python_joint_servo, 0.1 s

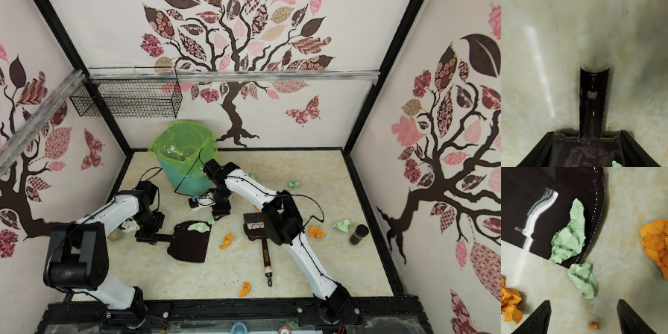R joints 42 142 129 -68 -19 -65, 347 84 67, -11 35 -93, 95 32 1, 65. L joints -1 92 55 -54 1 -86, 258 299 55, -2 0 -100, 100 -9 -2, 62. Camera -127 -53 901, 65 -1 -76, -2 -100 0
right.servo_j([0.738, 2.484, 2.260, -1.180, -0.335, -1.139])
right.gripper.move(0.065)
left.servo_j([-0.023, 1.601, 0.965, -0.942, 0.013, -1.503])
left.gripper.move(0.062)

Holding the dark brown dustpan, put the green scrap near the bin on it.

right.servo_j([0.758, 2.541, 2.196, -1.068, -0.345, -1.123])
right.gripper.move(0.066)
left.servo_j([-0.030, 1.649, 0.892, -0.788, 0.023, -1.528])
